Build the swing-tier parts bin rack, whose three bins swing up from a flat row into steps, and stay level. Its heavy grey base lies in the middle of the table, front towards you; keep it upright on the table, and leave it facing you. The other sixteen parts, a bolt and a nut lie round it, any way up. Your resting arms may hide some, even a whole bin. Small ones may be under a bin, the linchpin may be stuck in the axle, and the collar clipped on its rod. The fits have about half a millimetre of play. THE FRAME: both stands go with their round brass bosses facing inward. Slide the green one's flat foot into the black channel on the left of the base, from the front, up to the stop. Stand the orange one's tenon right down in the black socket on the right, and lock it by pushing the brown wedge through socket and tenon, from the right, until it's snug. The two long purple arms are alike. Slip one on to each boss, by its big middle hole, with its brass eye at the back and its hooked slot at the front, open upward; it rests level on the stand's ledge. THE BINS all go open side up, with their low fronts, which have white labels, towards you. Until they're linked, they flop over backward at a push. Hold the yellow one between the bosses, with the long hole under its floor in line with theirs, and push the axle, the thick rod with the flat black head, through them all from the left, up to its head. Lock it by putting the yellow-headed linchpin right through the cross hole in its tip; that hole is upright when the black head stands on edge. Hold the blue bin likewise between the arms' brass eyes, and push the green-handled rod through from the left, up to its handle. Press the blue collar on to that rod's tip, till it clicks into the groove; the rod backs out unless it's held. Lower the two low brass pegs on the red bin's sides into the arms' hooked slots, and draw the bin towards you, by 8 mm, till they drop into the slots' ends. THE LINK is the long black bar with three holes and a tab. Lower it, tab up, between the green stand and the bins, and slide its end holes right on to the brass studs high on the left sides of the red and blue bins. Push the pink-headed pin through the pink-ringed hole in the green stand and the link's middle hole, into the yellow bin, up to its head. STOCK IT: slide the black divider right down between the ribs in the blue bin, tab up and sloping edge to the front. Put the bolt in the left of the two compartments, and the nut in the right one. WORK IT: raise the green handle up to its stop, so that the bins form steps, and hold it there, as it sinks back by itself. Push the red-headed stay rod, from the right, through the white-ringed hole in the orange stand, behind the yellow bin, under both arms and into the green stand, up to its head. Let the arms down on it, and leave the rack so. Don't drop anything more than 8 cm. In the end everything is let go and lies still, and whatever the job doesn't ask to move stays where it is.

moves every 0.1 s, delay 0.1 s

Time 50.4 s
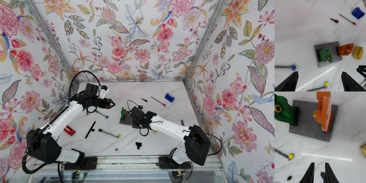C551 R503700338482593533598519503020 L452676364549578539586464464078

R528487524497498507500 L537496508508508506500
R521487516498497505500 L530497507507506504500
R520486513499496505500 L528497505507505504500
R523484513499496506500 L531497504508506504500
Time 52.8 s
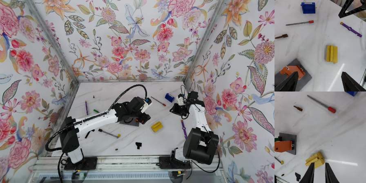C551 R565692359462585537589544492020 L517680346558574534559491420078

R531468496517500506500 L520539491506501501500
R524470498515500504500 L516532495505500501500
R507473500512497503500 L516531491505501500500
R495476502510495502500 L517528492506501498500
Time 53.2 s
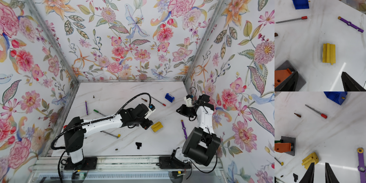C551 R576689357461580545587548491020 L522690341557575533556494417078

R493478502508496502500 L517531489506501498500
R494480502507497502500 L514529490505501499500
R495480502507498501500 L511527493504500499500
R496480503507498501500 L507522498504499499500
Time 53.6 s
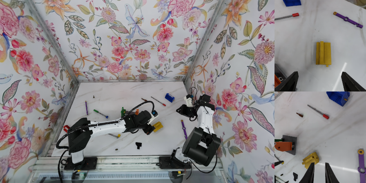C551 R576688357459579546587548494020 L526699337559574533552496415078

R496480503507498501500 L505521500504498499500
R496480503507498501500 L503522499504499499500
R496480503507498501500 L503520498503499500500
R496480503507498501500 L502517499503499500500
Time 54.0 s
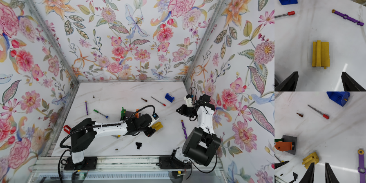C551 R575688357459579546587548495020 L528704335560572534552497414078

R496483502506499501500 L502514500503498500500
R496487501505499502500 L500514500503498500500
R497488501504499502500 L500515500502498500500
R497489501504499502500 L499517499
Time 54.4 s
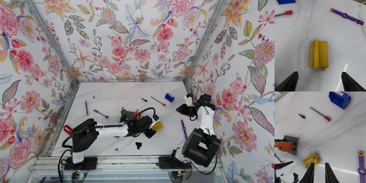C551 R575686358459578548587549497020 L529706334561571534551497414078

R497489501503499501500 L499514500
R497489501503499501500 L498512501
R498489501503499501500 L498509501502498501500
R498490501504499501500 L497508502502498501500
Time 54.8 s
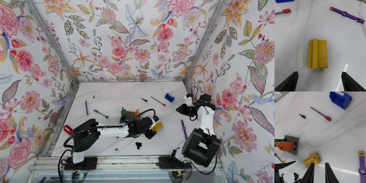C551 R575686358458577547587549497020 L530708334561571534551497414078

R498490501504499501500 L497509501502498502500
R498490501503499501500 L496509501501498502500
R498490501503499501500 L496509501501498502500
R498490501503500501500 L496509501501498502500
R498490501503500501500 L496509501501498502500
R498490501503500501500 L496509501501498502500
R498490501503500501500 L497509501
R498490501504500501500 L498507501
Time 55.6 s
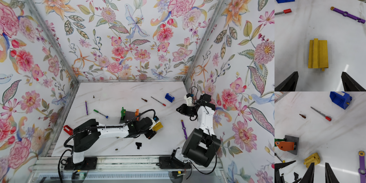C551 R575685358458578547587549497020 L529709334561571535551498414078

R498490501504500501500 L499503501
R498491501503500501500
R499492501
R499493501
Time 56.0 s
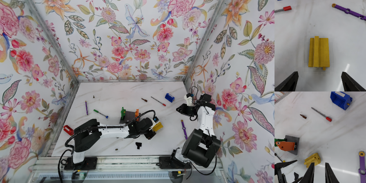C551 R575685358458577548587549498020 L529710334560572536552499414078

R499493501
R499493501
R499493501
R499493501
R498493501
R498493501
R498494501
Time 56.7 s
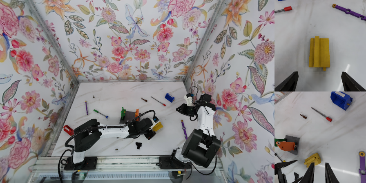C551 R575685358458577548587549498020 L529710334560572536552500415078

R499494501
R499494501
R499494501
R499495501
R499495500
R499495500
R499496500
R499496500
R500496500
R500496500 L502505504
R499496500 L504511507
R499497500 L507516509
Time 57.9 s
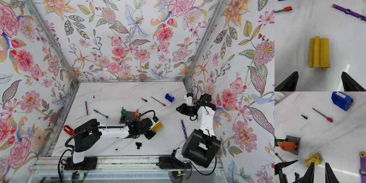C551 R574684358457576549587549498020 L529711334560571536552499415078

R499497500 L508520509
R499497500 L510516508
R499497500 L513509510
R499497500 L513500510501500497500
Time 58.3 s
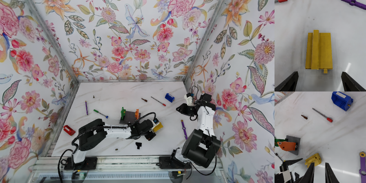C551 R574684358457576549587549498020 L530718335558573535552500415078

R500497500 L513499510501500497500
R500497500 L511500510501500497500
R500497500 L510502510
R499497500 L509504509
